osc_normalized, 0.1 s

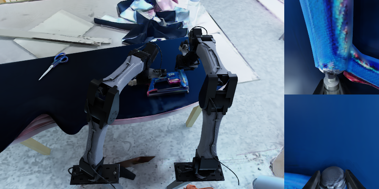R 494 -194 127, 26 23 -94, 10 -97 -21, 44. L 433 6 112, 32 -3 -95, -95 -8 -31, 23. Camera -118 22 831, 54 -1 -84, -2 -100 0

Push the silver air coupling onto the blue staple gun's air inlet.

[-0.005, 0.029, 0.000, 0.021, 0.001, 0.011, 0.40, -0.002, -0.052, 0.014, -0.043, -0.054, -0.019, 0.86]
